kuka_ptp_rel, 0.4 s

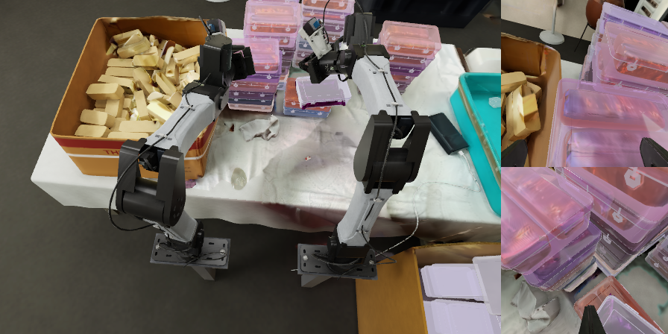R joints 3 109 97 -37 -36 -31, 491 -75 222, 51 62 -60, 76 -65 -2, 0. L joints -11 86 65 0 -6 -19, 470 124 257, 93 -8 -37, 3 -96 27, 92. Camera -164 32 839, 46 2 -89, 7 -100 1

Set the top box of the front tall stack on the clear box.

R: PTP_REL {A1 5.04, A2 2.42, A3 5.40, A4 -0.85, A5 4.65, A6 4.13}
L: PTP_REL {A1 -0.06, A2 -0.02, A3 -0.07, A4 0.15, A5 -0.06, A6 -0.02}
L: GRIP(91.8)
